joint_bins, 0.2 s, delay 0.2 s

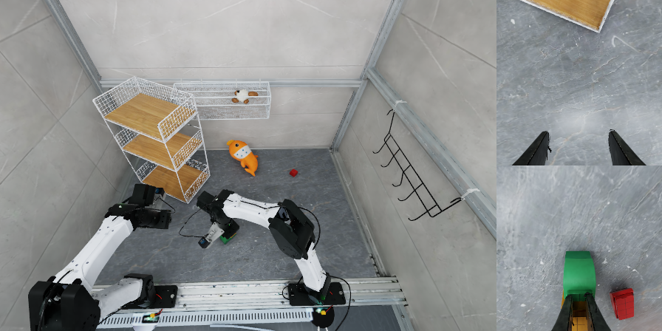R joints 56 117 92 -62 0 -77, 217 32 67, 2 3 -100, 73 69 4, 11. L joints -6 65 47 -51 -1 0, 246 280 125, 37 -4 -93, -9 -100 0, 56. Camera -135 -50 904, 65 -1 -76, -2 -100 0

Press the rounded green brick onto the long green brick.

128 135 140 117 128 128 30 128 128 128 128 128 128 164
